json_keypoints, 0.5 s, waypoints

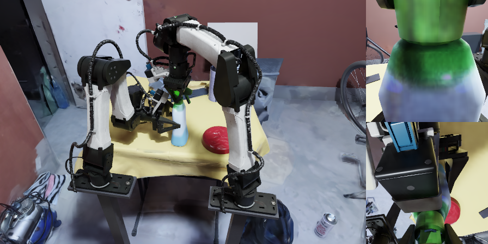R 242 14 203, 1 2 -100, 98 -18 1, 31. L 243 10 104, -4 -100 -3, -100 4 -2, 70. Camera -476 -117 721, 75 12 -66, 16 -99 0
{"right": {"points": [240.6, 11.2, 323.2, 216.6, 18.4, 203.1, 266.8, 9.0, 203.4]}, "left": {"points": [247.8, 130.2, 107.1, 198.0, 12.1, 103.2, 288.0, 8.5, 104.6]}}

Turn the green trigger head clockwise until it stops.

{"right": {"points": [241.3, 11.4, 313.8, 237.1, 21.8, 193.9, 248.9, 5.6, 193.8]}, "left": {"points": [247.6, 130.5, 102.4, 220.0, 11.2, 98.5, 269.7, 10.1, 97.5]}}
